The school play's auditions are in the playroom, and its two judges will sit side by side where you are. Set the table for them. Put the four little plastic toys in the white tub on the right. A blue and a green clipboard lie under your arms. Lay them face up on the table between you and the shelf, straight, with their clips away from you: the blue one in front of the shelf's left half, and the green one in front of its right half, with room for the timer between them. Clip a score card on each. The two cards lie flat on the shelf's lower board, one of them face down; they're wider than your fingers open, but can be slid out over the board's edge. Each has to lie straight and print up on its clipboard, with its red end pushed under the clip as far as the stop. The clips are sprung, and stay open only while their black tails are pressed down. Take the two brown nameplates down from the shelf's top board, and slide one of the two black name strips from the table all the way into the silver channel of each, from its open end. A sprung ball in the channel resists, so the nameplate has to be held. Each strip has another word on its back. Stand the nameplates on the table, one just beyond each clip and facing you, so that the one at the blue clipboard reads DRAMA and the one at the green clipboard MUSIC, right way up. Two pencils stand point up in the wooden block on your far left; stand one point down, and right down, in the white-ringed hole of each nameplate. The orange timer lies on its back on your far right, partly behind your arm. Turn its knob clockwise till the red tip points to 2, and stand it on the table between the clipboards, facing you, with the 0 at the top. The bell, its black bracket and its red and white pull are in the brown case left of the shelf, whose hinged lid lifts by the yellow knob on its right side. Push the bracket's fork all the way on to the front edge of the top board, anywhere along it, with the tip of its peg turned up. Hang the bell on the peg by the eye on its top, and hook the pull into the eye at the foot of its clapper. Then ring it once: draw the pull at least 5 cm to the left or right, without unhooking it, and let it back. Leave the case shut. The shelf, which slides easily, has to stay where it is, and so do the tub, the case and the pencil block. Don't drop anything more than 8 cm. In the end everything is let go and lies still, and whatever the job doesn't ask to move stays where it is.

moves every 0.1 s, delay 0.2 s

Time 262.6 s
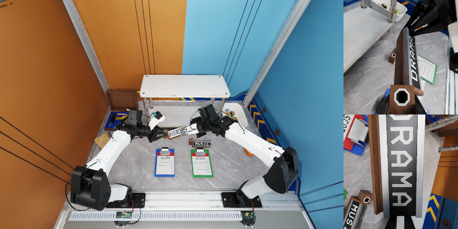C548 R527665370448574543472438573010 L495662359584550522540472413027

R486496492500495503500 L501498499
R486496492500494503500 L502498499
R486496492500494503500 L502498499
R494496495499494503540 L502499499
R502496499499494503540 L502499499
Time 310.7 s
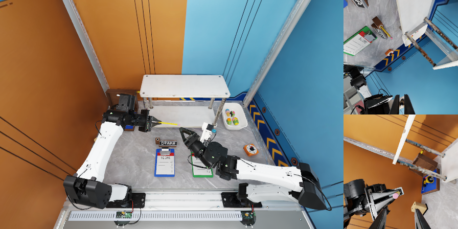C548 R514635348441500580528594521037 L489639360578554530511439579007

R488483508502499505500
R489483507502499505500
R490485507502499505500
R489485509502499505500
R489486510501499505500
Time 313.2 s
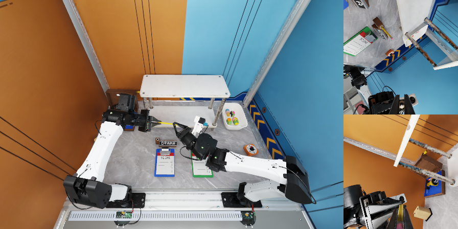C548 R506633355440498580526594522007 L489639360578555530512440579007

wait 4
L500500500500500500532
L500500500500500500532
L500500500500500500523
hold
L494496498
L488492495
L477486490
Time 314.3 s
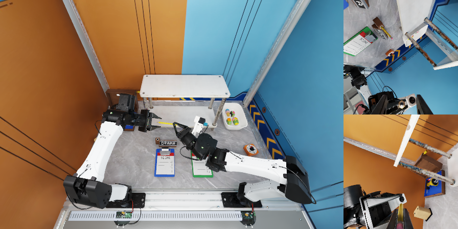C548 R506633355440498580526594522007 L489639360578555530512439579038

L469482485500501500500
L479488484
L478497487503505503500
L475506491507506506500
L465509500513506510500
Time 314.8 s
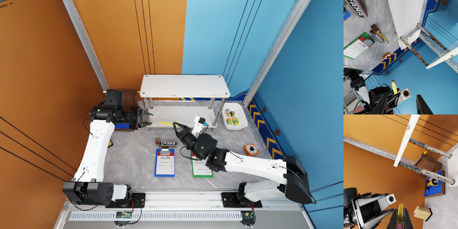C548 R506633355440498580526594522007 L479632360575555536510436576038

L462511506517507512500
L477509503514508509500
L478511507514508510500
L475513510515508512500
L478513509512506510500
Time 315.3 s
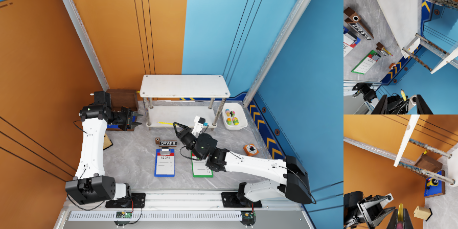C548 R506633355440498580526594522007 L465635363569559543523427564038

R496505503501496494493 L474517514513506512500
R491509506502493488493 L473520517514506514500
R490512506502493486493 L474521516512505513500
R487517505503491482493 L472525520512504514500
R486521503503489479493 L472526522513505515500
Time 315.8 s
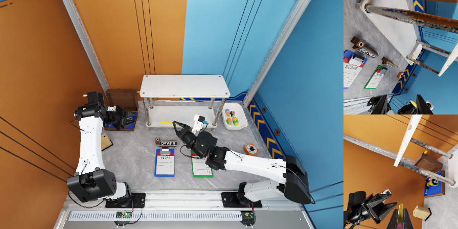C548 R505633357437499578529593524007 L454639368562560550536421550038

R488520504503490480493 L473524521512504514500
R487521503503490480493 L471525523512504515500
R486522503503489479493 L470526525513504516500
R487521503502490480493 L472525524512504516500
R489521504502490479493 L471527525512504517500
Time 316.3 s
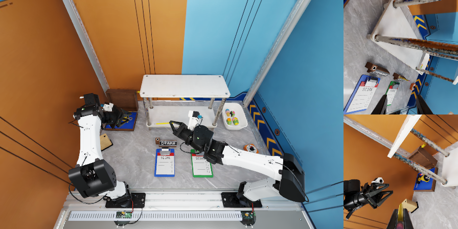C548 R500637360430509571543584532007 L444647376554562556551422537038

R489522503503490479493 L470528526512505517500
R490522503503490480493 L470528525511504517500
R490524503503490479493 L469530526510504518500
R490524503502490479493 L469531526510504518500
R490522503502490480493 L470529526510504518500
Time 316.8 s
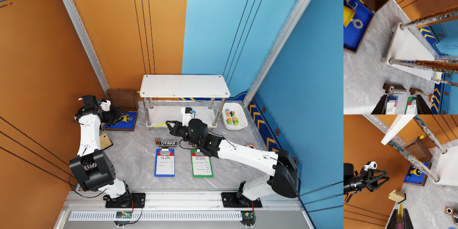C548 R496642363426522564556573540007 L434656386545564562566429525038

R491522503502490480493 L468531525510504518500
R492523504503490479493 L468532526510504519500
R492524504503490479493 L468532525509503519500
R492524503502490479493 L468532524509503520500
R493525503502490479493 L467532524509503520500
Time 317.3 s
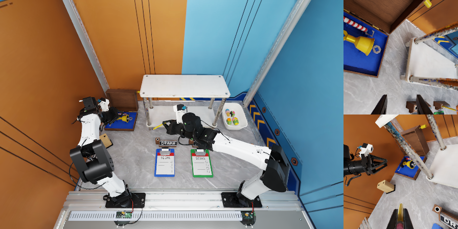C548 R492645365425533557563560548007 L424665394536565567579440516038

R494524503502490480493 L466532523508503520500
R495525503502490479493 L465534522507503520500
R495525503502490479493 L465535521506504521500
R495525503502490479493 L466535519506504521500
R495525503502490479493 L465535518506504521500
